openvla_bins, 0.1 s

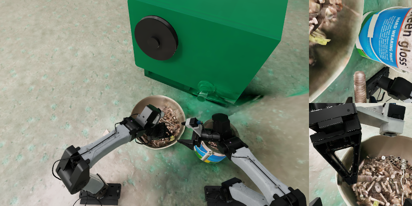R 130 139 807, -89 -2 46, 30 -78 54, 91. L 67 157 833, 72 34 61, 70 -31 -65, 19. Camera 974, 0 -54 -84

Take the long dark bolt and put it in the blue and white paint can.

128 128 128 128 128 128 246 128 128 128 127 128 128 0
